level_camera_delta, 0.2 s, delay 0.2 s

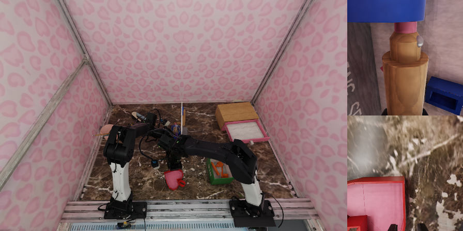R -31 804 304, -25 97 -7, -27 1 96, 21. L -9 796 481, 88 47 -2, 47 -88 0, 28. Camera 873, -1 77 64, 100 2 0

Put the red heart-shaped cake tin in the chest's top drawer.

R492540495500499500501 L500500500500500500490
